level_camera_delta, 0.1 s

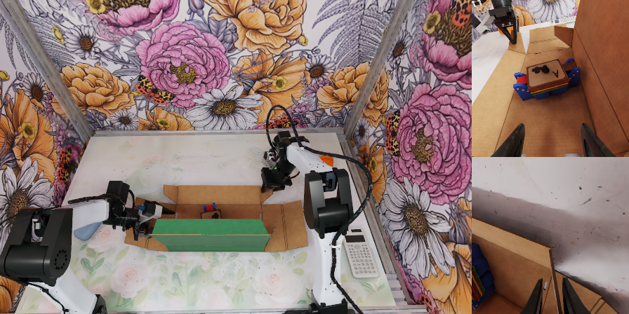R 106 842 537, -37 93 -4, 91 37 17, 21. L -213 807 394, 93 36 5, -1 15 -99, 55. Camera 897, 0 77 63, 100 0 0

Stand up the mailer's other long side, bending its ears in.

R499503506502499499499 L499504499500500503501
